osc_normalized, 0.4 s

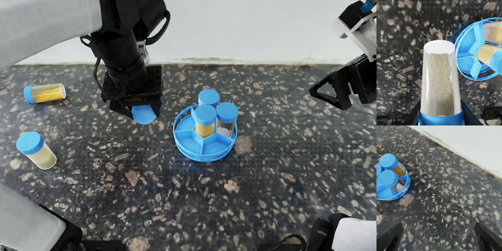R 285 -264 197, 54 39 -75, 58 -82 -1, 94. L 247 94 146, 3 -10 -99, 4 -99 10, 47. Camera -78 -1 547, 59 2 -81, 2 -100 -1

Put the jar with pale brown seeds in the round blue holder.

[0.000, 0.000, 0.000, 0.000, 0.000, 0.000, -0.99, 0.044, -0.106, 0.024, -0.075, 0.203, 0.364, 0.97]
